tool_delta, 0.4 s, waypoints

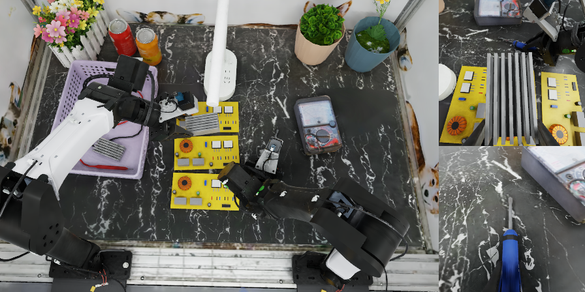R 150 877 287, 29 60 75, 93 0 -36, 17. L -65 731 326, 76 65 2, 7 -4 -100, 44. Camera 895, 2 94 35, 100 -2 0

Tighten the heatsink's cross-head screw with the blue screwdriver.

R487491496505496494483 L467494504496484503456
